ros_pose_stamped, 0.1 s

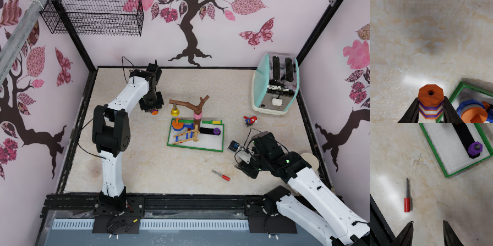R 151 -179 113, 29 38 -88, 85 -53 4, 39. L 414 183 90, 9 -2 -100, 29 -96 4, 29. Camera -120 42 918, 49 0 -87, 0 -100 0
right_pose: {position: {x: 0.1515, y: -0.1789, z: 0.1132}, orientation: {x: -0.845, y: -0.475, z: -0.226, w: 0.101}}
right_gripper: {position: 0.0393}
left_pose: {position: {x: 0.4140, y: 0.1834, z: 0.0898}, orientation: {x: 0.988, y: 0.147, z: 0.044, w: 0.016}}
left_gripper: {position: 0.0294}

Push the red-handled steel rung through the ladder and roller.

right_pose: {position: {x: 0.1235, y: -0.1711, z: 0.0878}, orientation: {x: -0.852, y: -0.472, z: -0.208, w: 0.092}}
right_gripper: {position: 0.0395}
left_pose: {position: {x: 0.4079, y: 0.2016, z: 0.1377}, orientation: {x: 0.984, y: 0.121, z: 0.127, w: 0.039}}
left_gripper: {position: 0.0000}
